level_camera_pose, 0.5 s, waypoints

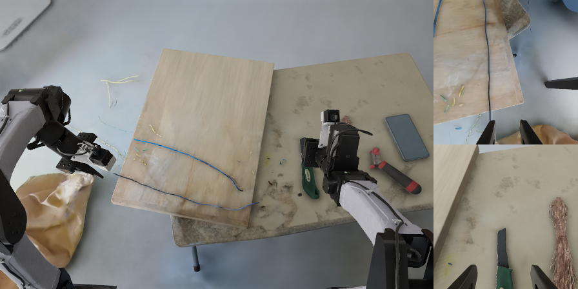R 271 803 406, 3 67 74, 100 0 -4, 54. L -289 771 315, 49 85 -21, -39 -1 -92, 25. Camera 904, 0 89 45, 100 0 0
R568701351503567574600500496054 L428693329549585479461499408025

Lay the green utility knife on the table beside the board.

done
